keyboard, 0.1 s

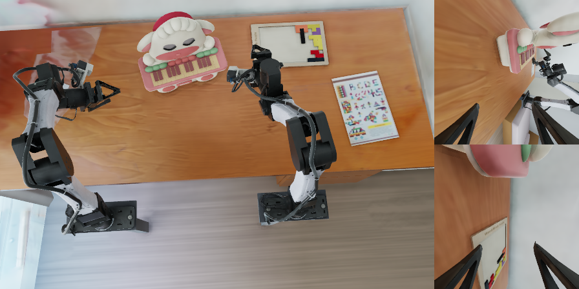R 125 1170 604, -21 45 87, -4 -89 45, 80. L -336 1138 457, 79 54 29, 56 -83 1, 81. Camera 1270, 0 97 25, 100 0 0

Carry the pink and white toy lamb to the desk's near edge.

R> a13 r4 i5 L> d9 f10 w7 k1 e1 l4 x1
